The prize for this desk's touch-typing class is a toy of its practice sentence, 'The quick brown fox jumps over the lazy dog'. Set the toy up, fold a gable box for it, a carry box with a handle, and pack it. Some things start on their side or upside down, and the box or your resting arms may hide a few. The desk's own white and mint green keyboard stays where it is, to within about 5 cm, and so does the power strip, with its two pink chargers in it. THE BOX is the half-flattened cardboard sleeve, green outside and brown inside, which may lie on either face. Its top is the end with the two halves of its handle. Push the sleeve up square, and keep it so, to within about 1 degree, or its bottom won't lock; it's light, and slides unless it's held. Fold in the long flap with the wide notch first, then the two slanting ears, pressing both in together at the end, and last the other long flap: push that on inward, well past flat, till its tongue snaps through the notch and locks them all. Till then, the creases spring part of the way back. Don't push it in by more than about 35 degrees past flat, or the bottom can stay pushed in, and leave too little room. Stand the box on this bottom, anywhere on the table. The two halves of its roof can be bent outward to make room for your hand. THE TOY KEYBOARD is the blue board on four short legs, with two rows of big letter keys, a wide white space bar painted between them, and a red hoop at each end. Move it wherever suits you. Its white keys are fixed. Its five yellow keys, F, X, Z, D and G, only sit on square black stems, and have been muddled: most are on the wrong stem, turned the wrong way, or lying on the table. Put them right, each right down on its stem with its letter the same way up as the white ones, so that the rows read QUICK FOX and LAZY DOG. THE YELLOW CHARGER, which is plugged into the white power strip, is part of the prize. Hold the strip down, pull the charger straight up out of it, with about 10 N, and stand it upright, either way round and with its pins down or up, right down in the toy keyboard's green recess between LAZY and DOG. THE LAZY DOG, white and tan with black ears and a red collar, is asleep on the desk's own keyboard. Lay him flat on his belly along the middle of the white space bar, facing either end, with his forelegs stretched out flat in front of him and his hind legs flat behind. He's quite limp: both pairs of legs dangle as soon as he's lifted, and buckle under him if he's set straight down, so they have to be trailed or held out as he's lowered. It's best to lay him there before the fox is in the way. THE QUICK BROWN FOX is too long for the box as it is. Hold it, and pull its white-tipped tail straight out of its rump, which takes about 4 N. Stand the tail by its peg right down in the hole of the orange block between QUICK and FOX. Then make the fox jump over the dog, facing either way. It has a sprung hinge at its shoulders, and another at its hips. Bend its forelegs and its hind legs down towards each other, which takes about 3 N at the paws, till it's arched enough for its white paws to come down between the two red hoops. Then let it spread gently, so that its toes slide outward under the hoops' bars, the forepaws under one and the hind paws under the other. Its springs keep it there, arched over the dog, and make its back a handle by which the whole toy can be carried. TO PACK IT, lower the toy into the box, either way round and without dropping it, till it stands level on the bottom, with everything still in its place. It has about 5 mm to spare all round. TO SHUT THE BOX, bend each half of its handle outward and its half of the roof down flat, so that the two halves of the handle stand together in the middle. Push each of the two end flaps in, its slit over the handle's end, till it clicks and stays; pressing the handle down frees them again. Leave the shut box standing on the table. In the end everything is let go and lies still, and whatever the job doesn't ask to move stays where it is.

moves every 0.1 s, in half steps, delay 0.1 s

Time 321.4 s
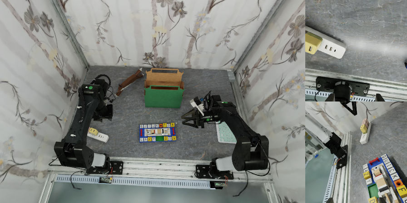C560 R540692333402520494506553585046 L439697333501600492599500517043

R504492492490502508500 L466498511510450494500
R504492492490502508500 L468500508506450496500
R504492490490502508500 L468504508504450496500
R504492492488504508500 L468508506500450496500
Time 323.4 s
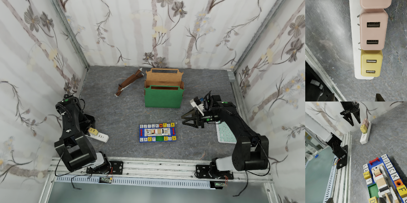C560 R540692333402520494506553584046 L416718325514598487536507593043

R504492492490502508500 L485508538522492508500
R504492492490502508500 L487504536522494508500
R504492492490504508500 L489500536520494506500
R504492494490504508500 L489494536520496506500
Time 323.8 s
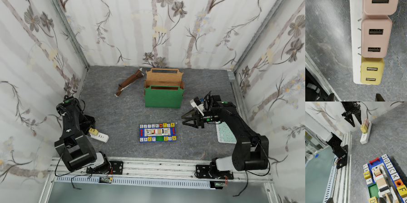C560 R540692333402520494506553585046 L415720326513598488534507594043

R504492494490504508500 L489492534520496506500
R504492492490504508500 L489492534520496506500
R504492492490504508500 L489492534520498506500
R504492492490504508500 L491492534520498506500
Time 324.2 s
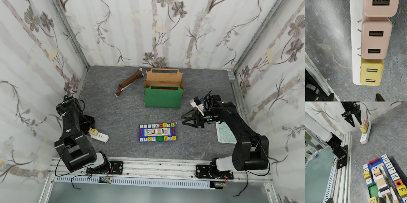C560 R540692333402520494506553585046 L415720326513598488533506594043

R504492492490502508500 L491492534520498506500
R504492492490502508500 L491492534520498506500
R504492490490502508500 L491492534520498506500
R504492492490504508500 L491492534518498506500
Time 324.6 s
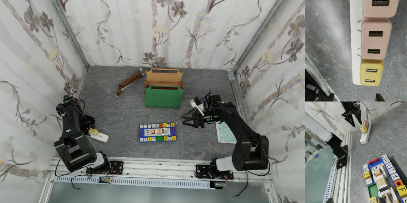C560 R540692333402520494506553585046 L415720326514598489533506594043

R504492494490504508500 L490492530516498506500
R504492494490504508500 L492492524514498506500
R504492492490504508500 L494492520512500506500
R504492492490504508500 L494490518512500504500
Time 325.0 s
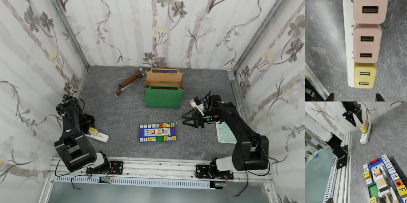C560 R540692333402520494506553585046 L414720328513599492532503595043

R504492492490504508500 L496490516510500504500
R504492492490502508500 L496490514510500504500
R504492490490502508500 L496490514510500504500
R504492490490502508500 L496490514510500504500
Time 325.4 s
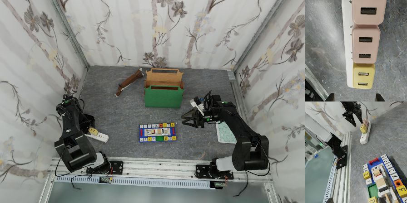C560 R540692333402520494506553585046 L414720328513599493532503595043

R504492492490504508500 L496492514510500504500
R504492492488504508500 L496492514510500504500
R504492492490504508500 L496492514510500504500
R504492492490504508500 L496492514510500504500
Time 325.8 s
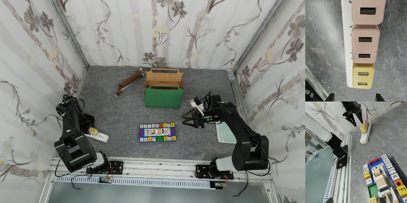C560 R540692333402520494506553585046 L414720328513599493532503595043

R504492492490504508500 L496492514508500504500
R504492492490502508500 L496492512508500504500
R504492490490502508500 L496496508
R504492490490502508500 L498496508
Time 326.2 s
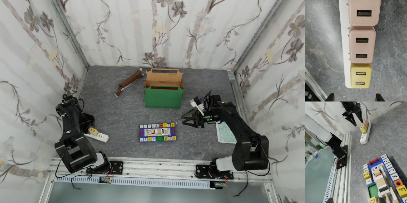C560 R540692333402520494506553585046 L414719329512599495532501595043

R504492492490504508500 L498496508
R504492494490504508500 L498496506
R504492494490504508500 L498496506
R504492492490504508500 L498496506
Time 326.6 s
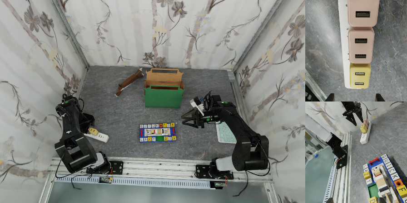C560 R540692333402520494506553585046 L414719329511599496532500595043

R504492492490504508500 L498496506
R504492492490502508500 L498496506
R504492490490502508500 L498496506
R504492490490502508500 L498496506
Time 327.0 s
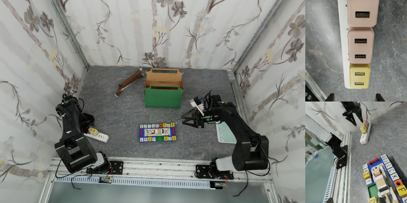C560 R540692333402520494506553585046 L414719329511599496532500595043

R504492492490504508500 L500498504
R504492494488504508500 L500498504
R484500490494494498518
R466508487500482488518
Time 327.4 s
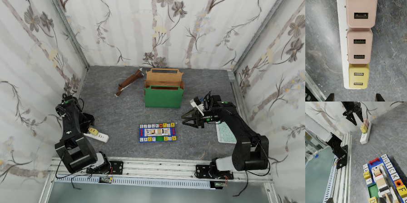C560 R540692333402520494506553585050 L414719330511599497532500595043

R446516485504474478510
R436522487508470472500
R430532491506472470500
R428540493504474468500
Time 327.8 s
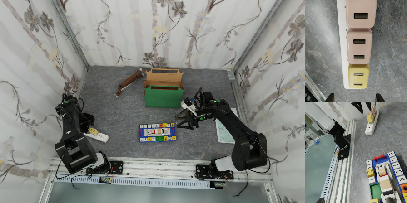C560 R531694331407531481498547588064 L414719330511599497532499595043

R448534497502484474500
R448534499504488476500
R442534497506488476500
R440532499508488478500
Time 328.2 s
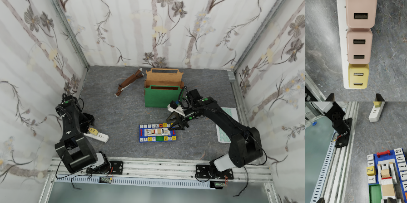C560 R520699329415545472493543590064 L414719330511599497532499595043

R430534497510490478500
R430536499512494478500
R424538499514496478500
R420538501516498482500
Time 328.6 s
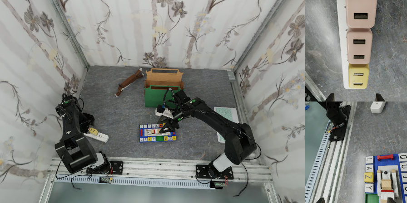C560 R508704327424557469489537592064 L414719330511599497532499595043

R420540505518502484500
R420540507520506486500
R444526511514506490500
R442526511514510494500
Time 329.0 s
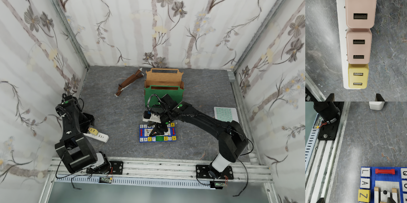C560 R495710324430566472489528595064 L414719330511599497532499595043

R434526511516512496500
R420532509520512498500
R438526505514508498500
R436524509514512502500
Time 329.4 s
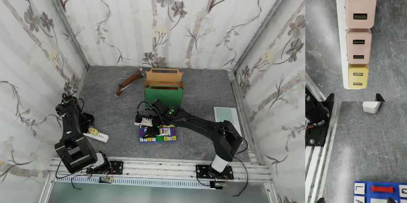C560 R486714323432571480492519598064 L414719330511599497532499595043

R430522515516518506500
R414528513518520508500
R434524505512514506500
R432524509512516508500
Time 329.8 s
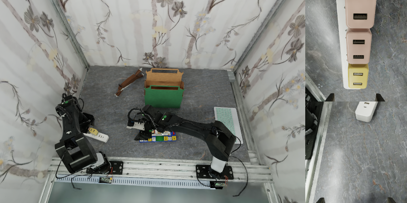C560 R476718323431572490497511599064 L414719330511599497532499595043

R428520515512522512500
R412524513516524516500
R430518507512518512500
R428516509510520516500
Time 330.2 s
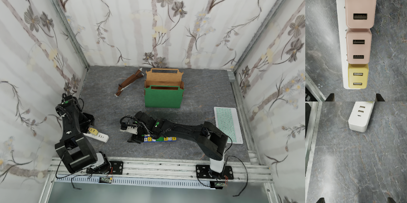C560 R466723322429570500505505600064 L414719330511599497532499595043

R422510515510524522500
R408514517512528526500
R404522509510530528500
R408518505508528528500
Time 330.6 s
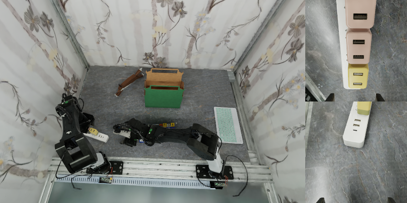C560 R456728321425565511514500599064 L414719330511599497532499595043

R418508511506528528500
R436496519506524526500
R448496523504520522500
R458500521502516518500
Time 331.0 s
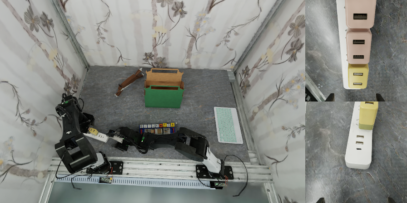C560 R445732320421558521524498597064 L414719330511599497532499595043

R462508515502512514500
R468514510500508512500
R472514506500506510500
R474512506500506508500
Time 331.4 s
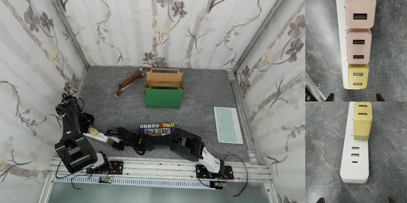C560 R440733321419553525529498596064 L414719330511599497532499595043

R476508506502506508500
R476510504502504508500
R480510504500504508500
R486510504500502506500
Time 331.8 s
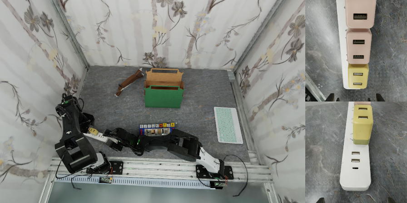C560 R438734322419551527531499595064 L414719330511599497532499595043

R490508504
R490504504
R492504504
R492506504
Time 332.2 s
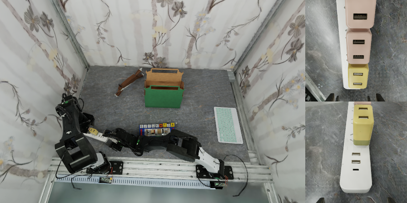C560 R437734322418551528532499595064 L414719330511599497532499595043

R492506504
R492508502
R492506502
R494508502
R494508502
R494508502
R494508502
R494508502
R494508502
R496504502
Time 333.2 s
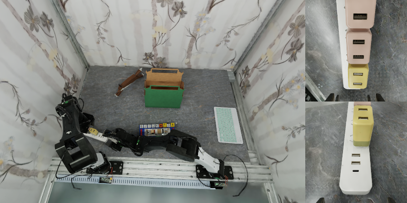C560 R437735322418550528532499595064 L414719330511599497532499595043

R496498502
R496494502
R498494502
R498496502
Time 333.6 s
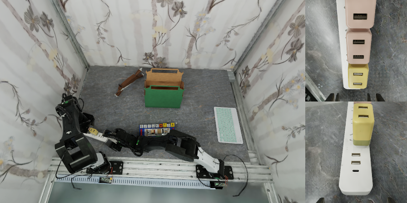C560 R436736322418550528532499595064 L414719330511599497532499595043

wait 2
R478502508 L500516502
R462504513500502500500 L502528504498500502500
R462506513 L502534504
R478524510498502494500 L506542498
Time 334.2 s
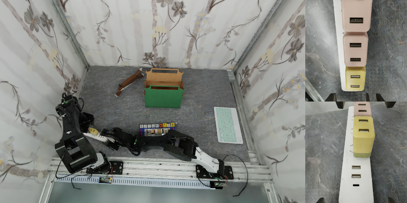C560 R431734324416547529532499595064 L413720331510599499532498595043

R490538504498502492500 L506542496
R492542504498502490500 L504542494
R496540502498502490500 L504536494
R498526500498500492500 L504534494
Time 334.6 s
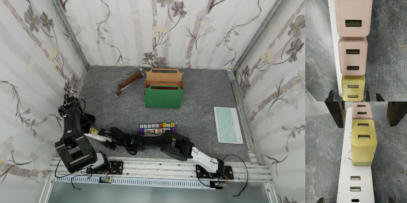C560 R428737325417547530533499594064 L414724331510600499531498595043

R502514500 L504534494
R504510498 L504536492494502500500
R504512498 L506538492494502500500
R504512498 L506532490494502500500
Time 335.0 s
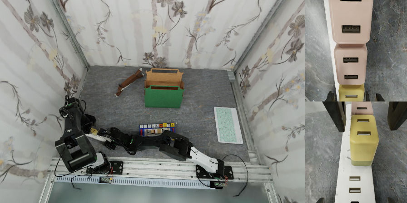C560 R427738325417548530533499594064 L413726332510600500531497595043

R504512498 L504526490494502500500
R504512498 L502520490492500498500
R504512498 L504520490492500498500
R504512498 L504518488492500498500
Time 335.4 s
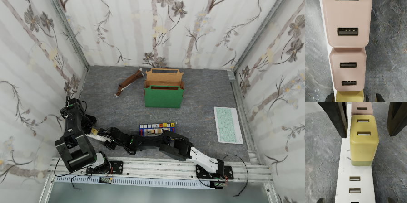C560 R427738325417548530533499594064 L414728332509600500532497595043

R504510498 L504516488492500498500
R504508498 L504516488492500498500
R502504498 L504516488492500498500
L504516488492500498500
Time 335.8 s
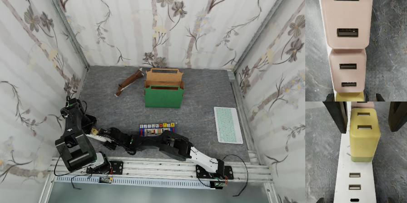C560 R428739325418550529533499594064 L414728332509600500532497595043

L504516488492500500500
L504514488494500500500
L502510490
L500506494
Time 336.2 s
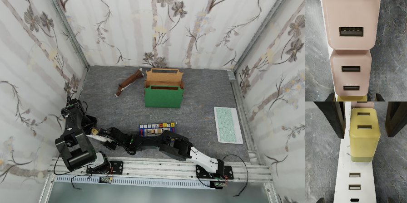C560 R428739325418550529533499594064 L414729331510599498531498595043

L500506496
L500506494
L500506494
L500506494
L500506494
L500506494
L500504494
L500502496
hold
